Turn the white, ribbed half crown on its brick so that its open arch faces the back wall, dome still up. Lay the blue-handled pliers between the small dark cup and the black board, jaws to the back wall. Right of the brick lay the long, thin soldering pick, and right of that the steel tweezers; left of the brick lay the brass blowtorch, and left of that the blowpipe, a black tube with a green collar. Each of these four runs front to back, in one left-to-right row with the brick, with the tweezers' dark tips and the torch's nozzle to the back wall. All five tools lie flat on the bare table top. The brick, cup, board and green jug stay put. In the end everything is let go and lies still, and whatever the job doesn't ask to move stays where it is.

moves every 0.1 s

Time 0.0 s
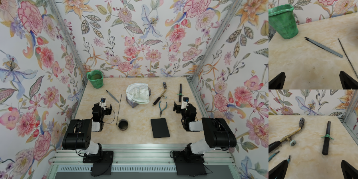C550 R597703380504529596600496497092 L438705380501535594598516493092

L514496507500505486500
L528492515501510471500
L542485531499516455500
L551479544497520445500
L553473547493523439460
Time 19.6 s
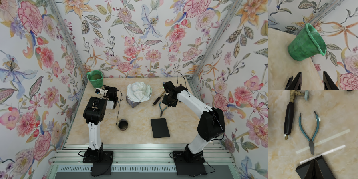C550 R567696371505596526590507457000 L430693416437511577542422546034

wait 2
R500505501497510502530
R500509501493520505530
R503524517490527506521
R506543530487531506500
R508551522486524504500
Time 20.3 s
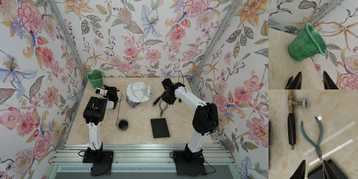C550 R567700380506597522577509437029 L430693416437511577542422546034

R509546507487517503500
R504527495491509502500
R501515494494505503500
R501513494494503502500
R501513494494502502500
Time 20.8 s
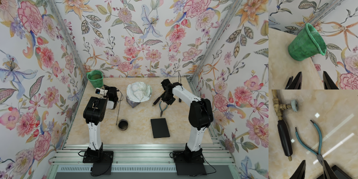C550 R568706381507598517571507430029 L430693416437511577542422546034

R502513494494502501500
R502513494494502501500
R502511494495502501500
R501508496497501501500
R501504496
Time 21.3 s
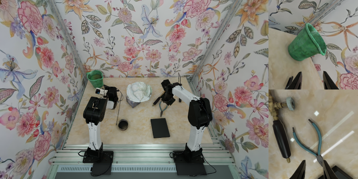C550 R568709381506599514570506429029 L430693416437511577542422546034

R501502497
R501502497
R501502497
R501502497
R501502497
hold
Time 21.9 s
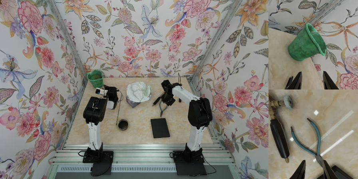C550 R568710380506599512570505428029 L430693416437511577542422546034

hold
hold
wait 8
R502511504
R503523507500501500500
R504536505499501500500
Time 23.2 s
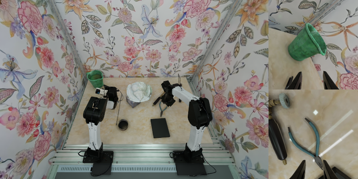C550 R568711380506599512570504428029 L430693416437511577542422546034

R505545503497501499500
R504540499497501499500
R503531499497500499500
R501519502500500500496
R500514504
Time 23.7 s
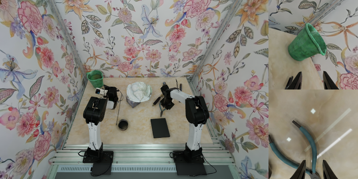C550 R570724379507599508569501427028 L430693416437511577542422546034

R501511503
R501509502
R501507502
R501507501
R501507500
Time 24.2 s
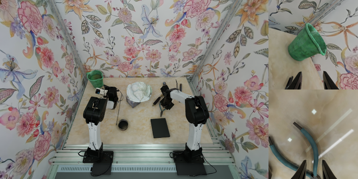C550 R570725380507599509569502427026 L430693416437511577542422546034

R501506500
R501504500
hold
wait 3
R500501499
R500503500
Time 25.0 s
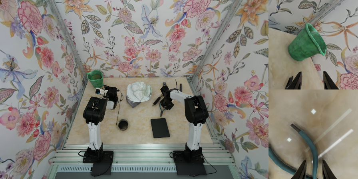C550 R570727380507599508569501427026 L430693416437511577542422546034

R500504500
R499505500
R500504500500500500474
R500504500500500500474
R500503499499500500490
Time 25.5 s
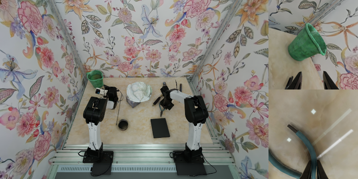C550 R570727380507599508569501427009 L430693416437511577542422546034

R500503498499500500492
R500504498499500500492
R499504499499500500492
R500501498
R500499498
R500483492495503502492
R499467486492506503492
R498438487492501504492
R497413492495497505492
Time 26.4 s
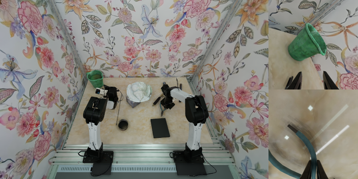C550 R570721378506600501568497427009 L430693416437511577542422546034

R485408490499477504492
R474411482502459502492
R467430468500444500492
R460446461498435498492
R462460462497432497492
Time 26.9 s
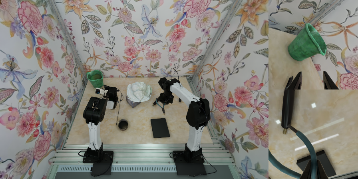C550 R560700372504600501596496471009 L430693416437511577542422546034

R466465466497432497492
R470466470499432499492
R471465473500431500492
R471467473500431501492
R471470474499431501492
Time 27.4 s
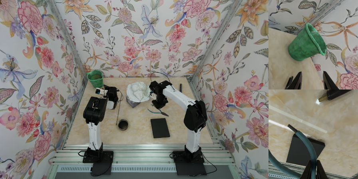C550 R547697361507600496586496552009 L430693416437511577542422546034

R470474475498431502492
R471478475498431503492
R470485476497431504492
R469491475495431504492
R466499475494430505492
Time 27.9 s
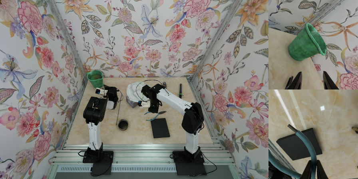C550 R536696353508600496519502598009 L430693416437511577542422546034

R463507476493430505492
R457518476492430506492
R454526476491431508492
R449537474492434510492
R446544473493437512492
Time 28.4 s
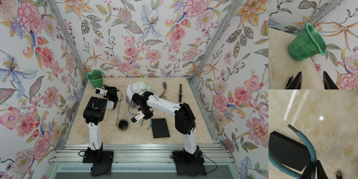C550 R521708345508599492440511580009 L430693416437511577542422546034

R451544475495449513492
R456541479497460514492
R466528487499474513492
R471518492500483513492
R478508495500490510492
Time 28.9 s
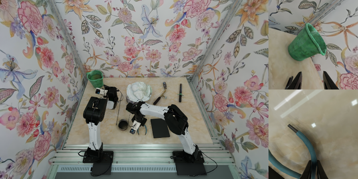C550 R510725339503600491413507550009 L430693416437511577542422546034

R484503493499493508492
R488499492499495505492
R491496491498497504492
R492494491498498503492
R493494491498498503492
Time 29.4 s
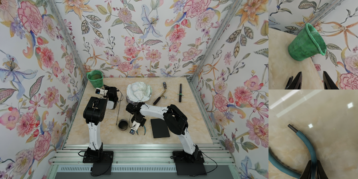C550 R508727340499600492411503546009 L430693416437511577542422546034

R493494491498498503492
R493494491498498503492
R494494492498498502492
R496494494
R499494498
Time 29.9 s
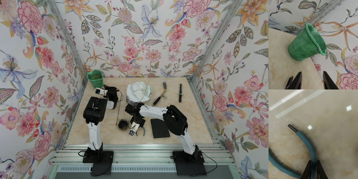C550 R506727337497599490410502544009 L430693416437511577542422546034

R500495501
R501495501
R501495502
R500495502
R500495503
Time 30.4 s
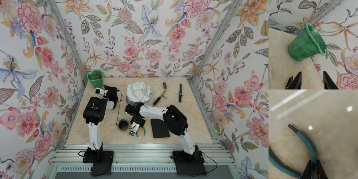C550 R507727337498599489410503544009 L430693416437511577542422546034

R499495503
R498496503
R498496502
R499497502
R499497501
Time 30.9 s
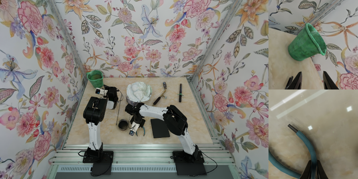C550 R506726337497599489410502544009 L430693416437511577542422546034

R499498501
R499498501
hold
hold
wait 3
R501499500500500500519 L506522502481507503500
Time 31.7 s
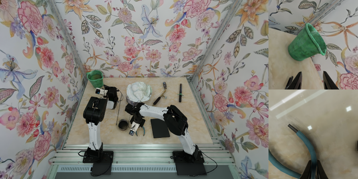C550 R506726337497599490410502544010 L430694416437512577543422547034

R500498500501500500519 L513544504463514505500
R498486502500508501516 L518550506450520505500
R496476504500516502500 L521546505445523503500
R491460516502532512500 L521540496443523499509
R487449527504546522500 L518539485441521497509
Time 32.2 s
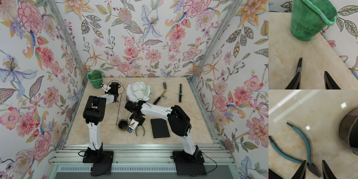C550 R504718339492599493415497553026 L438704422453545576557450565038

R490452532503556529515 L515540470438519494505
R492463533500560533515 L515545458436518492500
R494477529494559535508 L513547446434516490500
R492483529491558538500 L512543437434514488500
R491480530488556543500 L505535457451509490500
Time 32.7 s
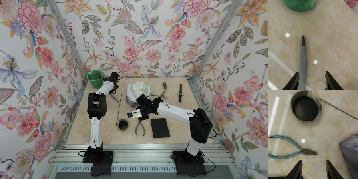C550 R507700348456589516481474595041 L446710421475589539571489570043

R491473531488554547500 L498529478468505493500
R489469533488550550500 L494523482479502496500
R488468534488546551500 L494517483486501498500
R480487530490532538500 L495510481489500499500
R475505525492520524500 L496506486493500500500
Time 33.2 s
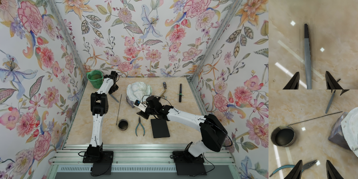C550 R507694356434566536542493590041 L446716418481595523573498568043

R477508518496510514500 L496505490494499500500
R484512512497506508500 L496504492495499500500
R489506509499503506500 L496504493496499500500
R490502508501502505500 L496504495
R491504507501501504500 L497504497
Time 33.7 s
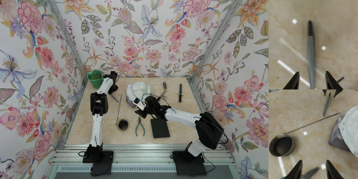C550 R505695359433563538548499588041 L445716417481596519573500569043

R491504507501501504500 L499504498
R493504506501501503500 L501503499
R494502504
R496499502
R498499501
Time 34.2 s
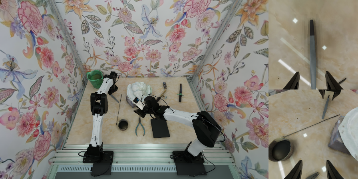C550 R503696361431561540550500587041 L445717416481596518572502569043

hold
R500503498
R501504498
R501504498
R502504498
R502503498
R501503498
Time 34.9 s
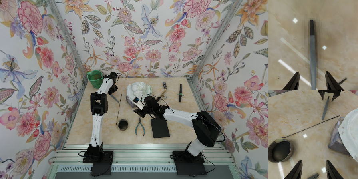C550 R502696361431560540549500587041 L445717416481596518572502569043

R501502498
R501502499
R501502500
R501501500
hold
L496506506
L492514512501501500500
L488522516
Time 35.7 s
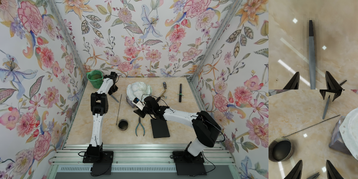C550 R502696360431561539549500587041 L444719417481596518573502569043

L484527517501500500500
L485522514
L488514512
L494507511502501500486
L498505509502501500486
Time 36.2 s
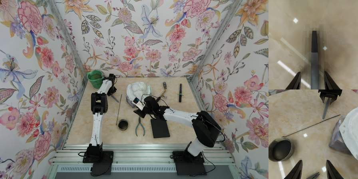C550 R502696360431561539549500587041 L440727420480597517572502570033

L499505507501501500492
L499504504
L499502504
L498501504
L498501504
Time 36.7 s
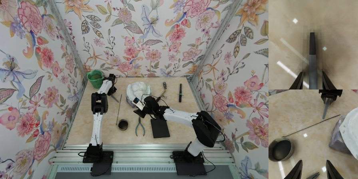C550 R502696360431561539549500587041 L440728421480596518572502570030

L499501504
L498501503
L498501501
L498501499
L499501498
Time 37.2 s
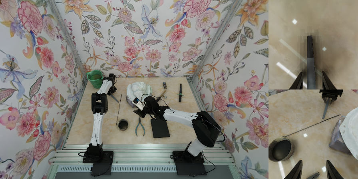C550 R502696360431561539549500587041 L440728422480596519572501569030

L499501498
L500501498
L500501498
L500501498
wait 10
L500501499500500500471
L500502499500500500471
L500501499500500500488
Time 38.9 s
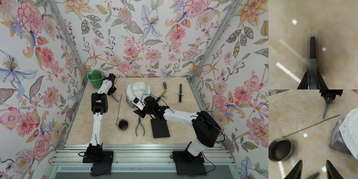C550 R502696360431561539549500587041 L440728422481596519572501569013

L500501499500500500488
L500500499499500500488
L500498498
L500486490497499500490
L500474481495498500490
L506450469496494500490
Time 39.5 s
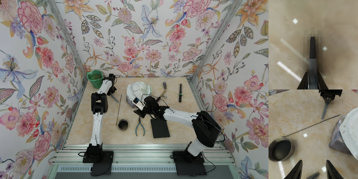C550 R502696360431561539549500587041 L439727419480597516572504569013

L512426462499491500490
L525412459505485499490
L537407460511481499490
L550431452512479499490
L555457445510477500490
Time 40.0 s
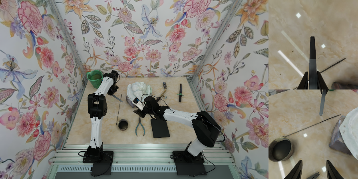C550 R502696360431561539549500587041 L451704400480597513561502580013

L553483439506480501490
L550494442505484502490
L540493459506490502490
L531487476508494502490
L517482496510495501490
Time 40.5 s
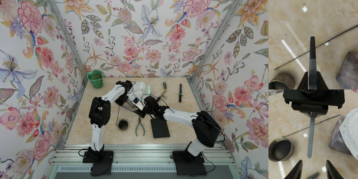C550 R502696360431561539549500587041 L469707378477597506554508584013

L505481503509495501490
L499481506508496501490
L498481506508497500490
L499481506507498500490
L499481506507498500490
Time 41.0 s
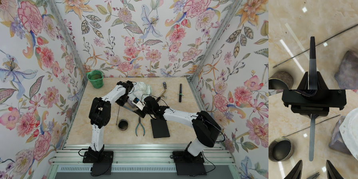C550 R502696360431561539549500587041 L471706378476597508551505586013

L499483505507498500490
L500488505505499500490
L501493504
L501498503
L502500502
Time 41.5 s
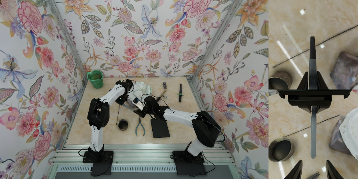C550 R502696360431561539549500587041 L470702379476596513550501587013

L501501501
hold
L501502501
L501502500
L501502500
hold
L500502500
L500502499
L500502499
L500502499
L500502499
L500502499
L500502499
hold
R491506507
R481511513501500500500
R478517514501500499500
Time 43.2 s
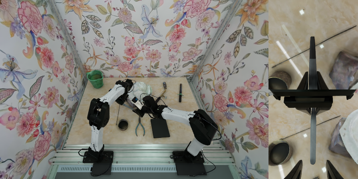C550 R499698363431561539549500587041 L470702379476596514550500587013

R479519510500499499500
R486512504500499499487
R490504502501499501487
R494499500501499501492
R495499499
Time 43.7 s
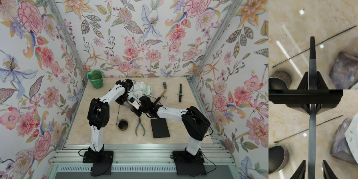C550 R496702365432562539549500587029 L470702379476596514550500587013

R496500498
R496501498
R497502498
R497502498
R498501498
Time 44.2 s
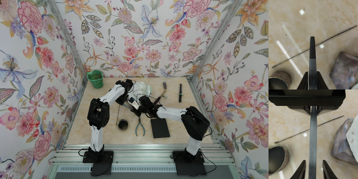C550 R495703365432562538548500587028 L470702379476596513550500587013

hold
hold
hold
hold
R500500500500500500472
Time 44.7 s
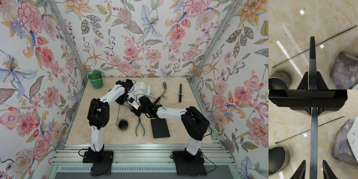C550 R495703365431562538548499588020 L470702379476596513550500587013

R500501500500500500472
R500500500500500500489
R501500500500501500490
R500500500500500500490 L500500500500500500537
L500501500500500500537
L501491499500500500528
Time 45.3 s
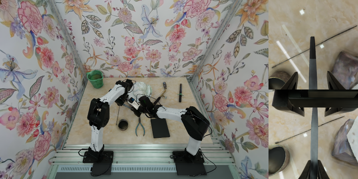C550 R495703365431562538548499588011 L470702379476596513550500587048

L502482499
R505515489496498497490 L504467498
R509529478493496495490 L505455498
R530531469489497491490 L506450501505511502500
R550527464486499488490 L505451503509522505500
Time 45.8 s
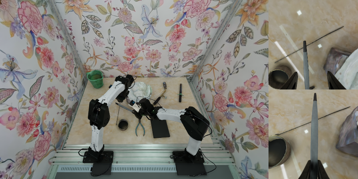C550 R499711360435569533548502588011 L473691381478596517554497584049

R554484481492504494490 L516449492516535508500
R549439502501508503490 L526438484525545508500
R544412519509512509490 L537434475533550508506
R544410521511513509490 L544436476537552508506
R546416518510514508490 L546446480540549508500
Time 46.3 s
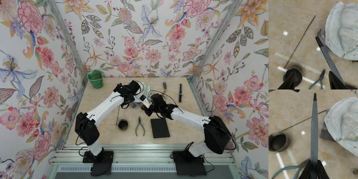C550 R516688362437563545558500582011 L485676367490586550592489537054

R550420517509516507490 L549453483542547508500
R557423515510519508490 L553455482546545507500
R561422514511521508490 L558450481549544504500
R568424516514525509490 L563455480547541501500
R572424521516527510490 L565461480544538498500
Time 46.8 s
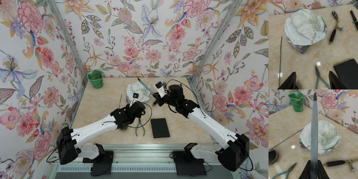C550 R537657369445546570576495564011 L506672352525559577595499470054

R576441533517530509490 L549474498532524498500
R578456544517532508490 L531482515521511498500
R570489554514530504490 L516476521514502494500
R562513558510527502490 L508477517510499493500
R553543556505522500490 L505475509508499493500
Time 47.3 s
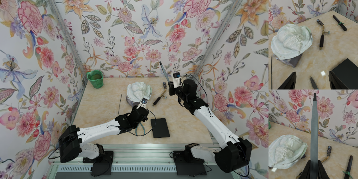C550 R564651388473532591595491531011 L516674352537547580588509454054

R549558552501519499490 L503477507507499493500
R545563541501516499490 L502479506506498493500
R542561534502514500490 L502480506505498493500
R537564522500513501490 L500483505504498494500
R535567514499512502490 L500486504503498496500
